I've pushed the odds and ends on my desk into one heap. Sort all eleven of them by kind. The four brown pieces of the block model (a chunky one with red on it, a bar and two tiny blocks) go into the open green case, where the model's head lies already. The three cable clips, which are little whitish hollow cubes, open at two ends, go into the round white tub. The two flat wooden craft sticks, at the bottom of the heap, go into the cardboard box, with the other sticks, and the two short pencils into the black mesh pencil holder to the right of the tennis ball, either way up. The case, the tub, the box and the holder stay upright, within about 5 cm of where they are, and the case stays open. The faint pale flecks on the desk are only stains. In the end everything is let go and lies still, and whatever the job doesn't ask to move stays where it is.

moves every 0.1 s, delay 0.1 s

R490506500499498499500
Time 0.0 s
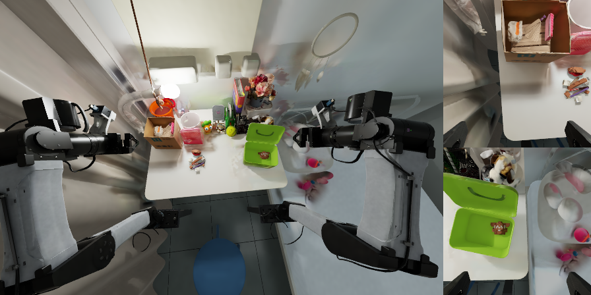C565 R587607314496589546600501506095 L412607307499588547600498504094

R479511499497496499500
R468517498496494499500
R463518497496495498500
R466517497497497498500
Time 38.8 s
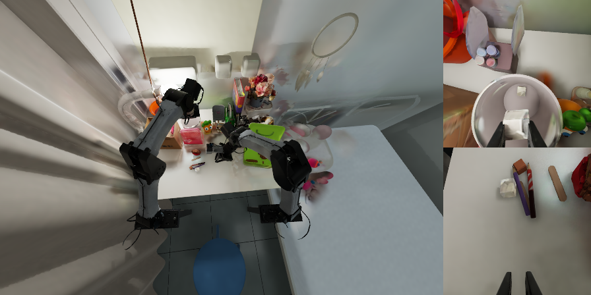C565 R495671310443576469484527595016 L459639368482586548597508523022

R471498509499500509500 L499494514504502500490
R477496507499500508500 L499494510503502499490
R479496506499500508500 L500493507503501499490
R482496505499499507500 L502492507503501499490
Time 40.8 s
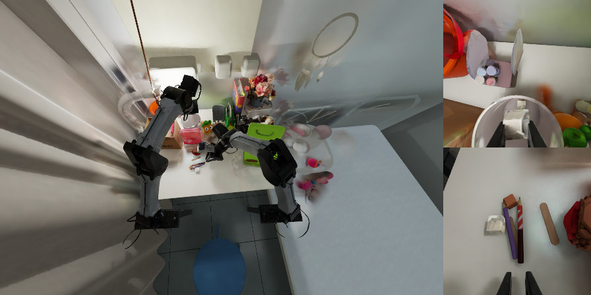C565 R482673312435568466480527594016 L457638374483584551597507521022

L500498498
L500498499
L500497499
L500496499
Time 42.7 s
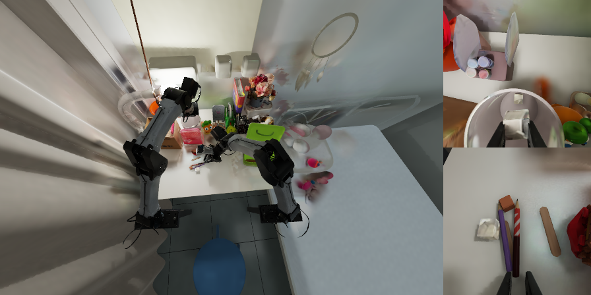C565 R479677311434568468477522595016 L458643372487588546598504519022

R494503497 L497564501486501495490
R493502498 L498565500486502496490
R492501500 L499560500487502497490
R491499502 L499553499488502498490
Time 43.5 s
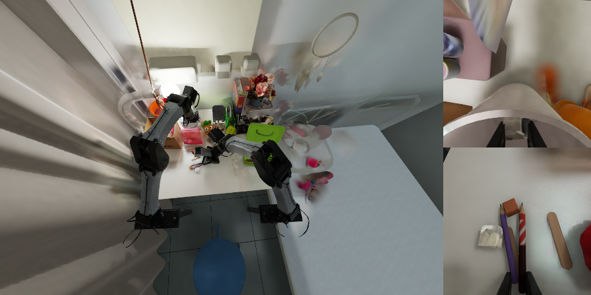C565 R477678309435569467477523595015 L459659371495594533599499516022

R497498504 L496526501495500501490
R497499504 L495526500495499501490
R497498503501501500485 L495524500496499501490
R498499502501501500485 L497515500
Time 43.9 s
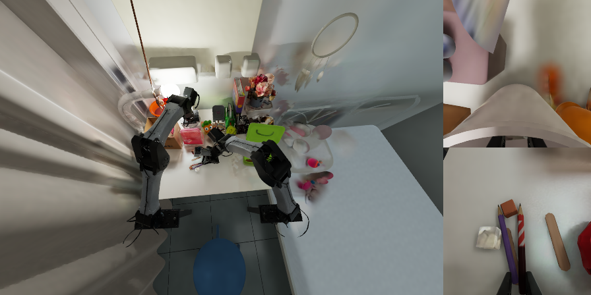C565 R476678310435569468478523595014 L458662371495595531599500516022

R499499502500501500488 L499506500
R499499502501500500488
R499499502501500500488
L500502499499500500514
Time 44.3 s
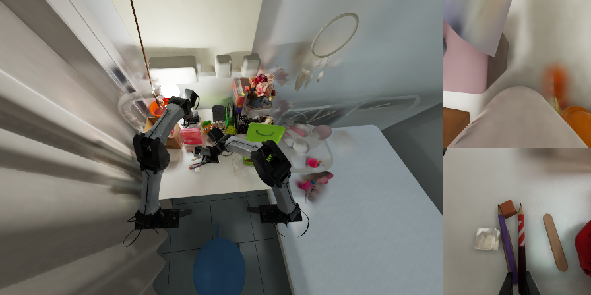C565 R476678310435569469478523595013 L457665371495595530599500517022

L500502499499500500512
L500501499499500500510
hold
L500498499
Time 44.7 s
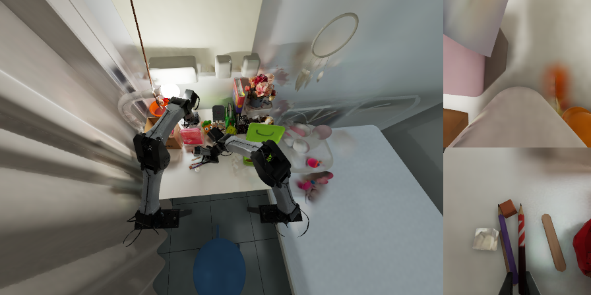C565 R476678310435569469478522595013 L458666371495596529599500517033

L500497499
R501490499 L500497499
R501482499 L500497500
R506467501500499499490 L500486501504500501500
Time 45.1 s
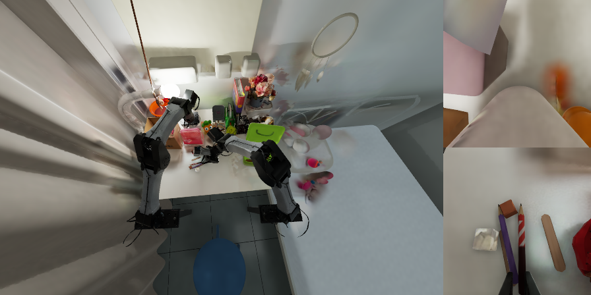C565 R476678311435569469478522595013 L457666371495596529599500517033

R512454503502499499490 L500475502507499503500
R521449508507497494490 L500459503511499505500
R530447511513495489490 L500443504515498506500
R534453515516493485490 L499430505518497507500
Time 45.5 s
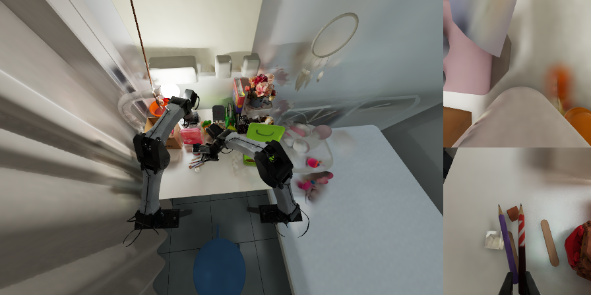C565 R477670312438572469477521595013 L456664371493595530598502518033

R538463513516493482490 L502423504519497507500
R535476507512494484490 L501433504517497506500
R538478506512494482490 L501444492512502505491
R540474508514493481490 L500453481507506505491
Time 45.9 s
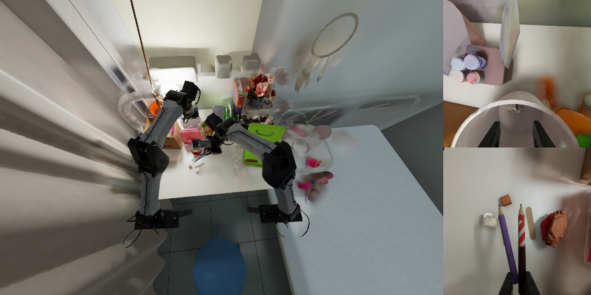C565 R483661317450584478473509596013 L458648373488589543598505518031

R541467514517492480490 L501460470503512505495
R543466515518492479490 L505464466501517505500
R546470514517492477490 L508472463498520505500
R548473513516492476490 L511477463496522504500
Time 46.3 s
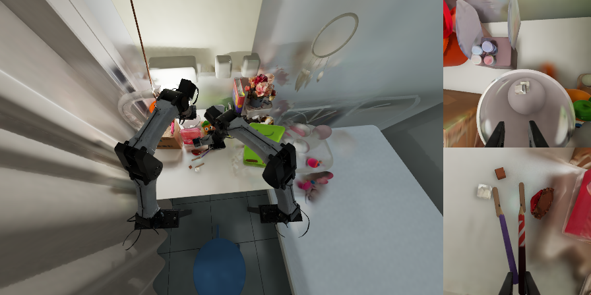C565 R490653323465593491467497594013 L457640365488589544599509508024

R548475515516492475490 L512484461494523503500
R548477516516492475490 L511487459493524503500
R549481519515492474490 L510489458493524502500
R549484521514492473490 L510489459493523502500
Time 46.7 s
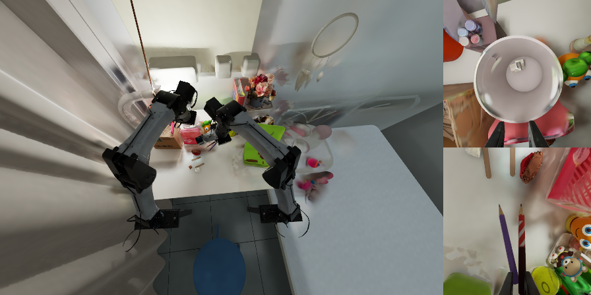C565 R499643329482598508459485590013 L459638355494592538598512487024

R549487525514492473490 L509492460493523502500
R551487527514492473490 L509496462493523502500
R542491519509494478490 L507497471495517501500
R541490523509494479490 L506499474496516501500
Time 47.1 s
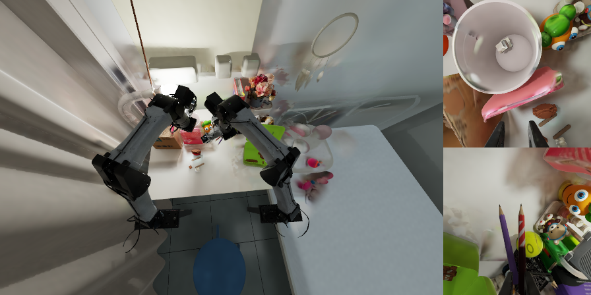C565 R509638337501597524450480584013 L461638344498595530593513466024

R540490526510494480490 L506500474496517501500
R537492524508495481490 L506500476497515500500
R539492529509495482490 L506500477498515500500
R537492534509495482490 L506501478498515500500
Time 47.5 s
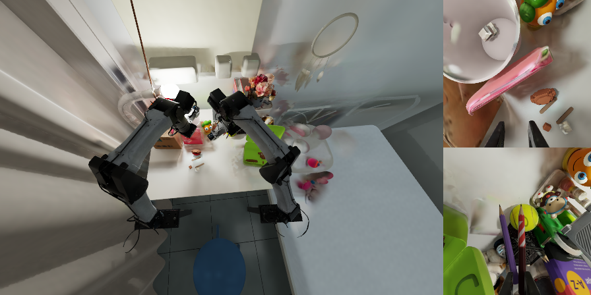C565 R517635344513593534443480579013 L461642338500597524588512453024

R538493536509494481490 L506502478498515500500
R538493540510494481490 L506504480498516500500
R538493541510494481490 L506506480498516500500
R535491539510494483490 L506507482498515499500
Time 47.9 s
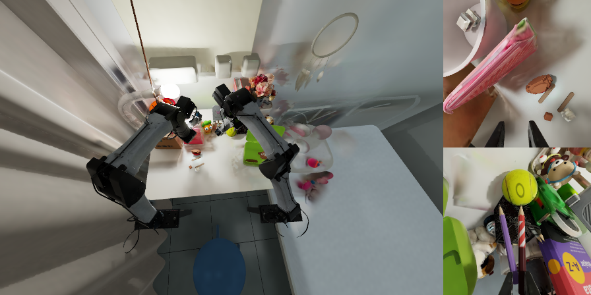C565 R525633354524587542436481575013 L461646332500598517581510442024

R532491537510494484490 L506511480498517499500
R529491535509495485490 L506515479497518499500
R523494524506496487490 L505519478496520500500
R516495515504498491490 L506520479496521500500
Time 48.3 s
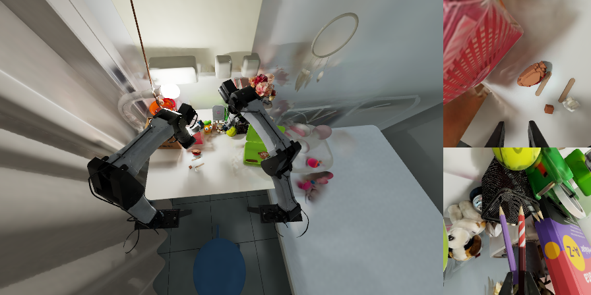C565 R533632364531580551430483569013 L460653326500600510571507430024

R511497508502499493490 L506520481497520500500
R510499504501500495490 L506517482497518499500
R510500503501500495490 L506512486499515499500
R510500503501501496490 L506508489499513498500
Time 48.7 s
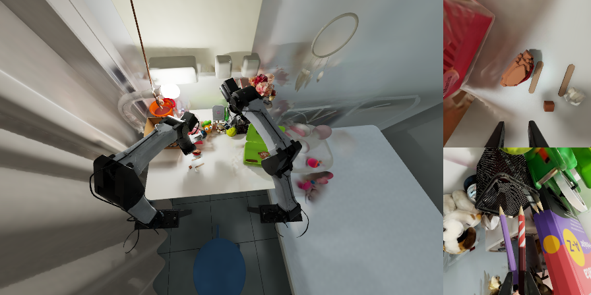C565 R534631367533578554428484568013 L460661321499600503558503419024

R508499501500501496490 L505507489499511498500
R507493500 L505506489499510498500
R505494500 L505507489499508499500
R503498499 L505503491500506499500
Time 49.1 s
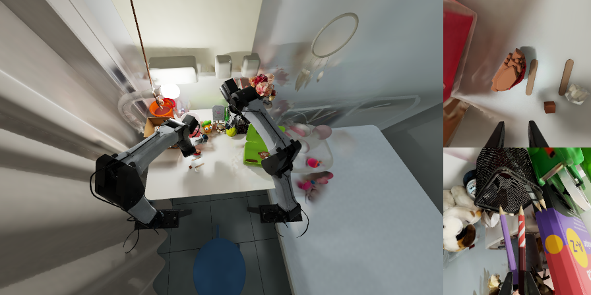C565 R535631368535576554428485568013 L460664319499600501551502414024

R501499499 L505503491500506499500
R500500498 L504504490499506499500
R500502499 L503506489498506499500
R500505499 L503505490499506499500
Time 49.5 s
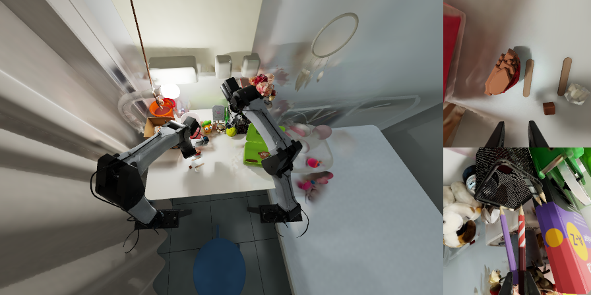C565 R536630368535576555428484568013 L461666318499600501547501412024

R500505499 L504504491499505499500
R499504500 L504502492499503499500
R499504500 L505500493
R499504500 L504500493
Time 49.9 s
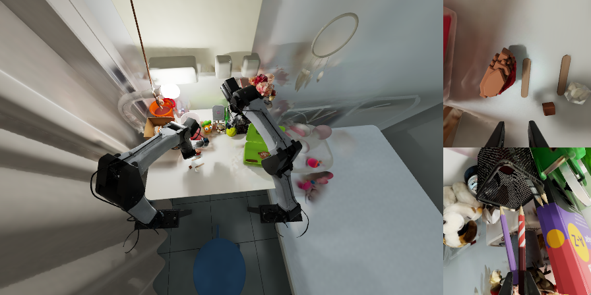C565 R536630368536576554428485568013 L461667317499600500544501410024

R499503500 L504500493
L503500494
L502498496
L501497499
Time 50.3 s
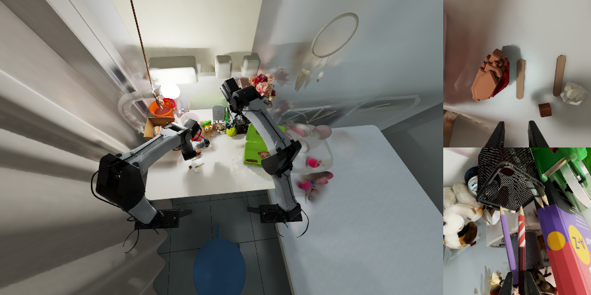C565 R536631368536576554428486568013 L461668316499600498543499410024

L501496500
L501496500
L500497500
hold
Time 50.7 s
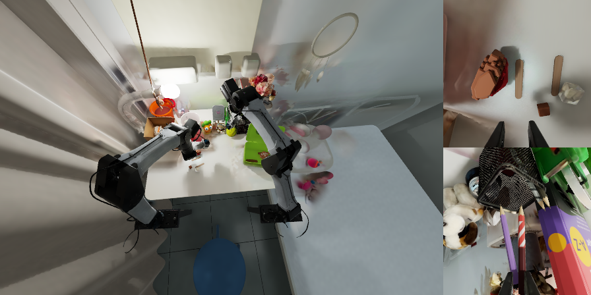C565 R536631368536576554428486568013 L462667316500600499543500410024

hold
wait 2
L501512498
L502522497500501500500
L502531497
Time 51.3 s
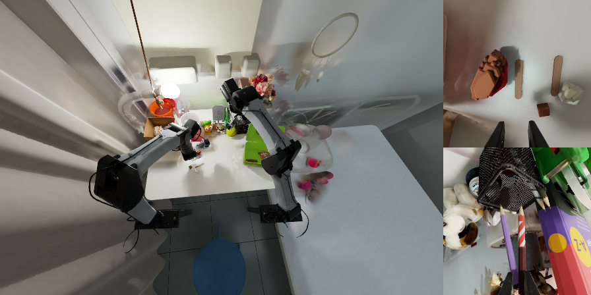C565 R536631368536576554428486568013 L462668315500600499543499410024

L503533501
R499507501500501498490 L504528505
R499514503500502495490 L504525506
R500526506500503493490 L503523505
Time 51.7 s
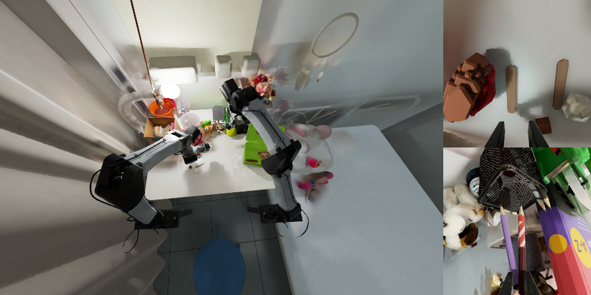C565 R536632367537576553428487568013 L462675314500600500542500409024

R500535510500504492490 L502522503
R499540512500505494490 L501518502
R497540515502505495490 L501514501
R498534514503505497490 L500511501
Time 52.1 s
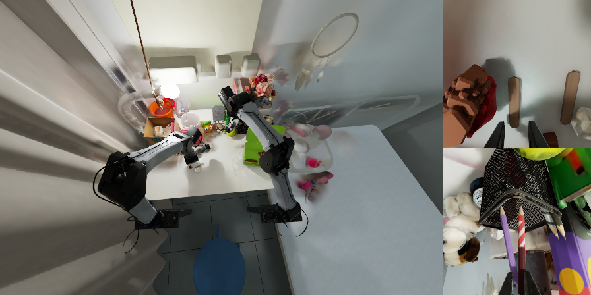C565 R537643369543576549430495571013 L462679315501600501542501409024

R499528512503505497490 L500511500
R499520511503504498490 L499511499
R500517510503504498490 L499511499497500501500
R500507509504503499490 L499509499
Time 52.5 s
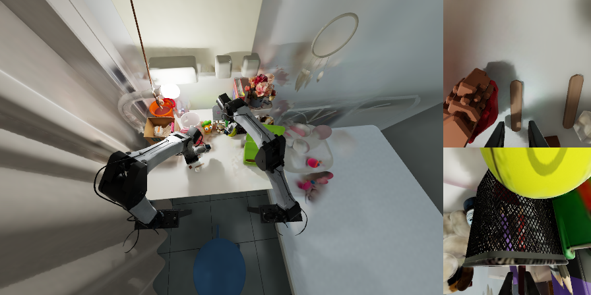C565 R537654371547575546432498574013 L462680315501600501542501409024

R500498508505502499490 L500504499
R500492507505501500490 L500503500499500500476
R500491507505501500490 L500503500499500500476
R500492506505501500490 L499503499499500501491
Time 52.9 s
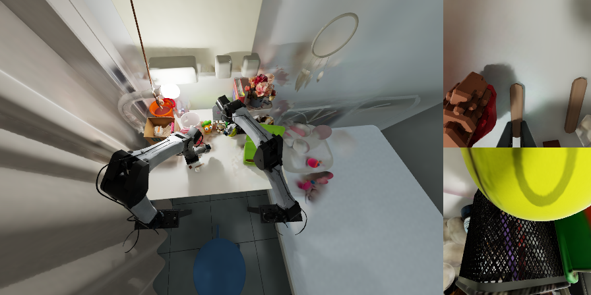C565 R537657372548575545433498574013 L462680315500600501542500409009

R500492505504501500490 L499503499499500501492
R500493504504501500490 L499503499499500501492
R500494503 L499503499
R501497502502500499514 L499503499
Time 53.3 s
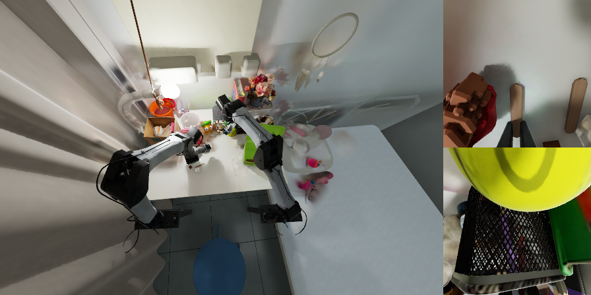C565 R536656373548574547434496575013 L462681315500600501542500409009

R500498501501500500512 L499503499
R500498500500500500510 L499503499
L499503499
L499503499
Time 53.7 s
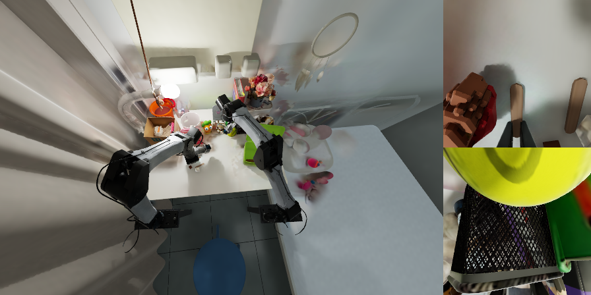C565 R536655374549573548434494575024 L462681315500600500542500409009

L499503499
R501501498 L499494499
R501501498 L499486499
L496473499500501500492
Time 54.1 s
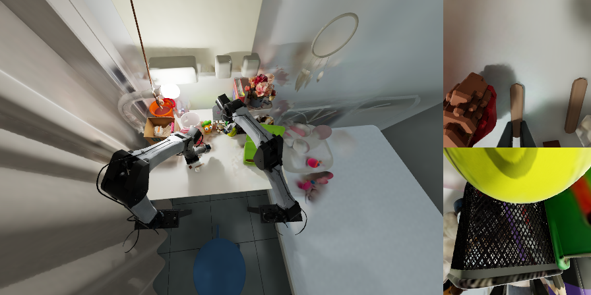C565 R536655374549573549434494575024 L462680315500600500542500409009

L494460499500502499492
R500489496500499501500 L488448502503504497492
R499477493500497501500 L483438504505506495492
R494465485501498505500 L473433506507508493492
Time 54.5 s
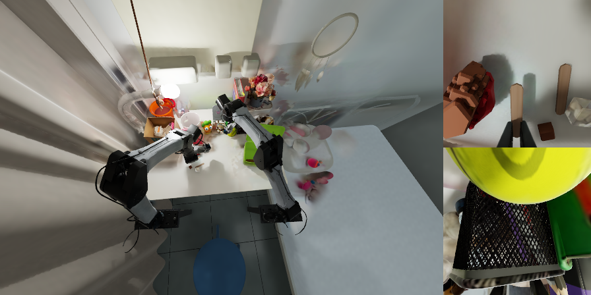C565 R537655374549573548434495575024 L461675314500600497539497408009

R488452478503498508500 L469434505507510493492
R476454470505501513527 L471442503506511493492
R467462465505504517527 L474448500505511494492
R465478464503507517515 L479454499505511495492
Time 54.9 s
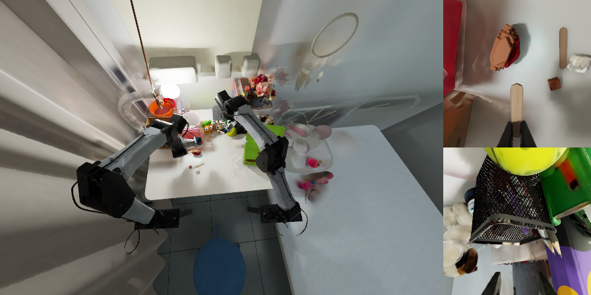C565 R534644369544574550434489574043 L452659317506600502533500406009

R466490463501509518500 L480456500506510495492
R468492464501510519500 L480455503506510494492
R470489466502510519500 L481456504507509494492
R468487465502511520500 L480456507508509494492
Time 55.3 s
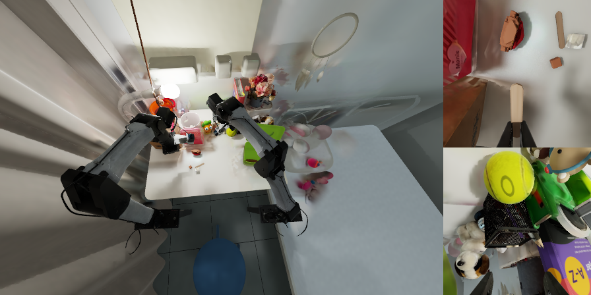C565 R523642359537579549442479578050 L446651319511599503525500403009

R465488465501512521500 L481458507507510495492
R468492468500511520500 L483462506507509495492
R466496469498511521500 L483465510507509495492
R464499470496512522500 L482471512505509495492
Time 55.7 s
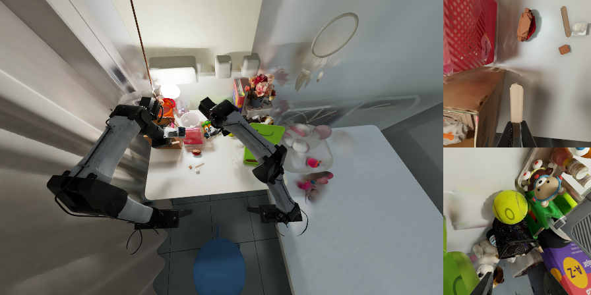C565 R513641349528584547453469583050 L439641324516598509518506402009

R470497475496510520500 L485476511504508496492
R466501475495510521500 L486478515504507496492
R463511475492510521500 L488479516505508497492
R468510479493509518500 L491481513504506497492
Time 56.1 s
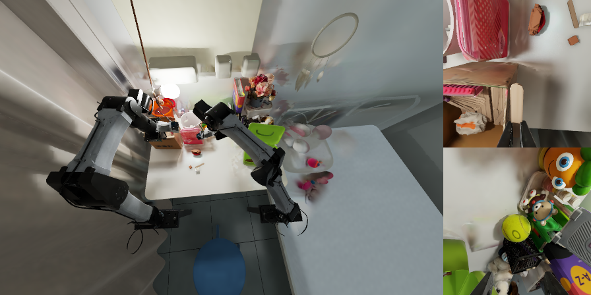C565 R505641343517589541468465588050 L434637330520597511511509401009

R465515479491508519500 L489482515505505497492
R461521480489509521500 L489482516505505497492
R466520484490507517500 L491483513505504497492
R463523483489507519500 L492484510504504497492
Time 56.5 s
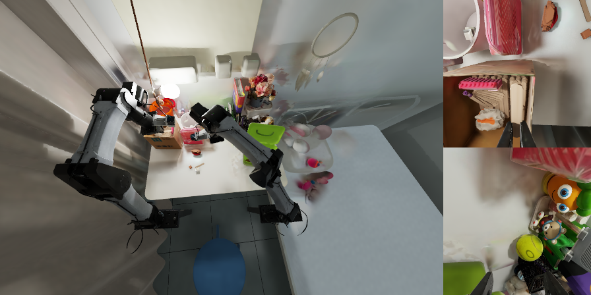C565 R497644337507594533480469593050 L431634337522597514506513401009

R458528483488507520500 L494485506503503498492
R464526486489506517500 L495485505503502498492
R460524485489506519500 L494486505503502498492
R458525486489506520500 L494487504503502498492
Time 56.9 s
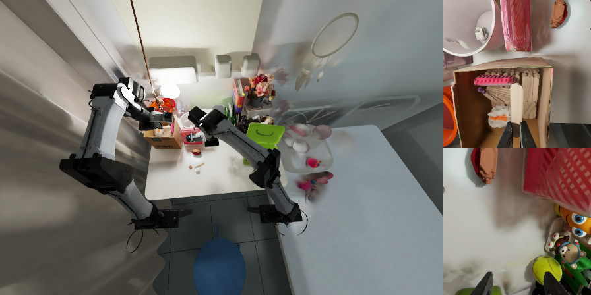C565 R489650333494597524492476597050 L429633341524596515503515401009

R463525486489505518500 L495486505503501498492
R463520487490505517500 L496488501502501498492
R465515489492504517500 L498488498
R467514489492504516500 L499489496
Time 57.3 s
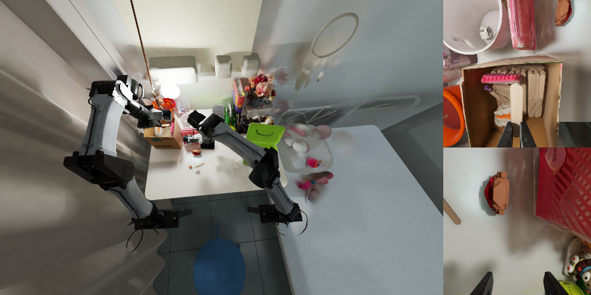C565 R483656330485598516500484599050 L428632343524596516501516401009

R471515489492503513500 L498488496
R474508491494502512500 L498488497
R476507493496501511500 L498488497502499499492
R479510492495501510500 L498490497
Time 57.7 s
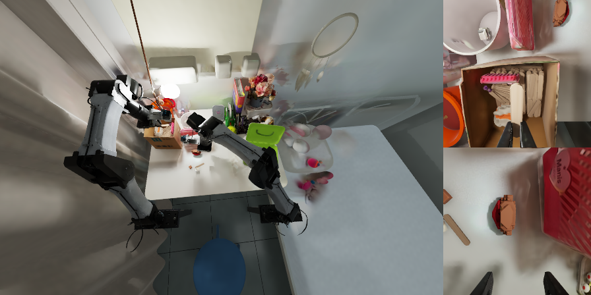C565 R478659328477597512505489599050 L428632343525596515501516401009

R480510492495501509500 L499493497
R480507492496501509500 L500494498
R480506493496501509500 L501494499
R483506492496500508500 L500494499
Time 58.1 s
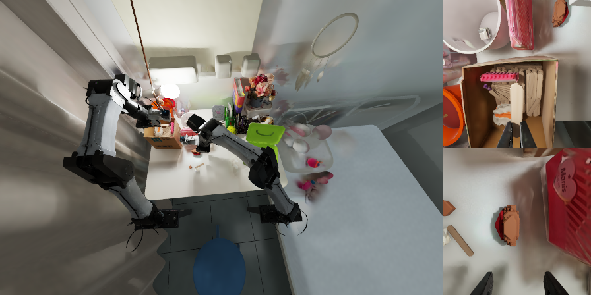C565 R475662327473596509508493599050 L427631343526595515501515401009

R485503494497499507500 L500494499
R487502495498499506500 L500494499
R488501495498499505500 L500495499
R489502495498499505500 L500496500
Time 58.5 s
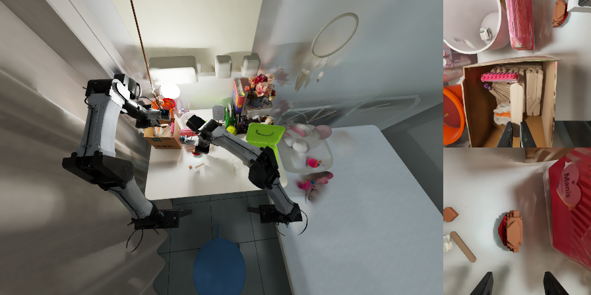C565 R474663326470595508509494599050 L427630342526595516501516401009

R490502495498498504500
R491502495499498504500
R494501497 L500502500
R496501498 L500502500
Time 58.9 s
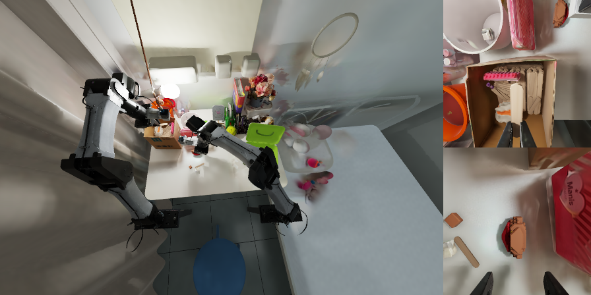C565 R472663325468594506509496600050 L427629342526595517501517402009

R498497500 L500502500
R499496501 L500502500
R500497501 L500502500
R501497501 L500502500
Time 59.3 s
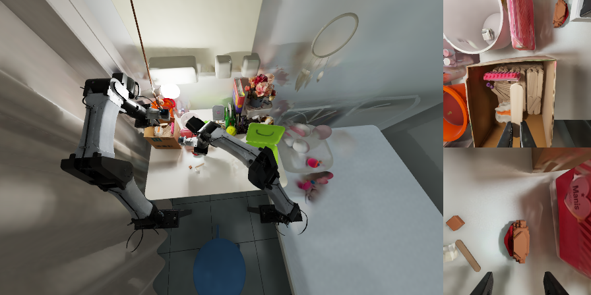C565 R471664325466594506508497600050 L427629342526595517501517402009

R501497501 L500502500
R501497501 L500502500
R501497501 L500502500
R501497501 L500502500
R501497501 L500502500
R501498500 L500502500
R494507501503502502500 L500502500
R487516502505504504500
R485525502505504504500
R484528503506504505500
R488521507506503505500 L500510501499500501492
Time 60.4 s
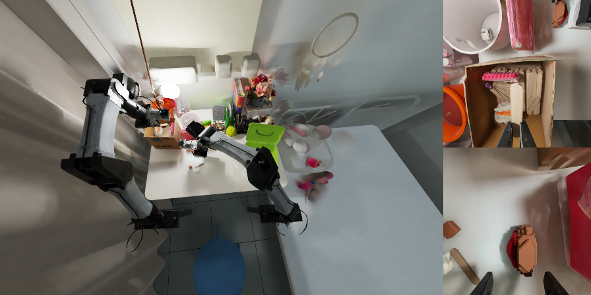C565 R469670323466594508510496599050 L428629342526595517501517401009

R492518508505503503500 L499520501496500503492
R493511509504502503500 L499533501493500504492
R494511508503502502500 L499538503492501506492
R498512504 L498547503490501506492
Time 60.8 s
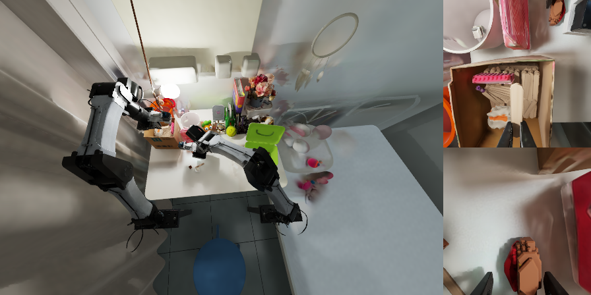C565 R467674324462592511511493599050 L427635341525596512501512401009

R500513502 L498552504488502507492
R501512501 L499550503489502506492
R501512501 L499543503490502506492
R502512501 L499535501492502506492
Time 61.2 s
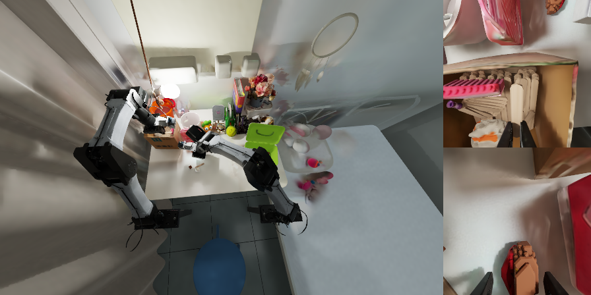C565 R466675325461591512512492599050 L427648341522598502500502400009

R502512501 L499530502493501505492
R502511500500501498460 L499524501494501504492
R501510500500501499460 L499519500495501504492
R501509500499500499468 L500515499496501503492
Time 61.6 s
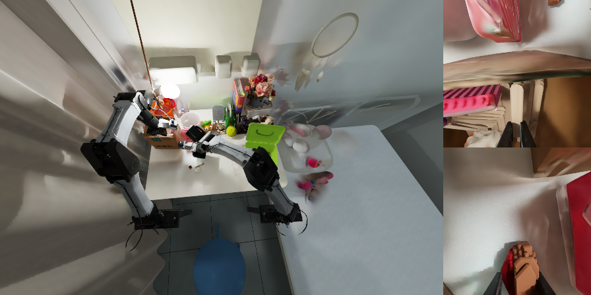C565 R467675325461591513513491599033 L426654342519598498499498400009

R502509499499500498469 L500513499496501503492
R502509498499500498469 L501513498496501502492
R502508498 L501512498496501502515
R502508498 L501511498497500502515
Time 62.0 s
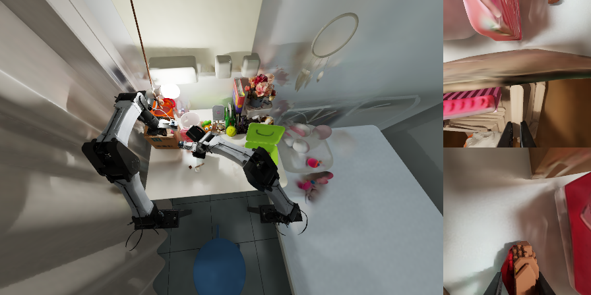C565 R466675326461591514513491599033 L426655342518598497499497400009

R502508498 L500508499497500502512
R502508498 L500504499
R502508498
R502508498
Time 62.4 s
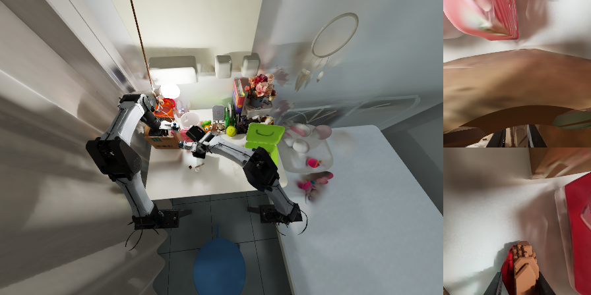C565 R466675326461591514513490599033 L426658342517598494498494400022

R505498497 L500497501
R508488496 L500497500
R522476494 L500485500504500498500
R537464492 L501475500506499497500
